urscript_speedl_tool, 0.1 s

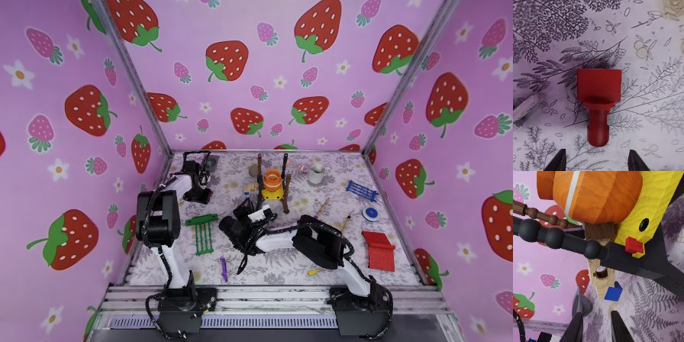R -38 762 464, 15 14 98, 36 92 -18, 22. L -257 838 524, 6 97 25, 97 0 -24, 48. Camera 882, -1 77 64, 100 1 0

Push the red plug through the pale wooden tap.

speedl(in_tool([0.000, 0.000, 0.000, 0.00, 0.00, 0.00]), a=5) # right
rq_move(193) # right
speedl(in_tool([-0.001, -0.002, 0.031, 0.00, 0.00, 0.00]), a=5) # left
rq_move(124) # left
